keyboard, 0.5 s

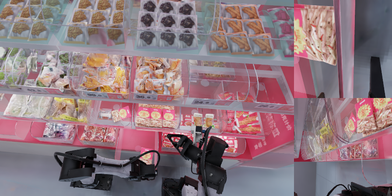R 132 673 240, -69 35 63, 43 90 -4, 91. L -34 972 175, 3 97 25, -8 25 -97, 43. Camera 1065, 2 82 57, 100 -2 0

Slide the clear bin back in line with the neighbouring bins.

L> r1 s1 e1 x1
